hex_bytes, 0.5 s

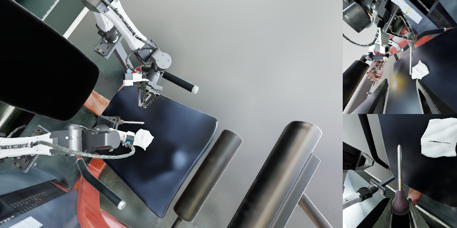R -217 817 82, 28 84 47, -32 54 -78, 28. L -113 812 151, -37 10 -92, -44 86 27, 55. Camera 1072, 0 99 14, 100 0 0

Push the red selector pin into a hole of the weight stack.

800800800800800800FFF80A7B97548098037F9679
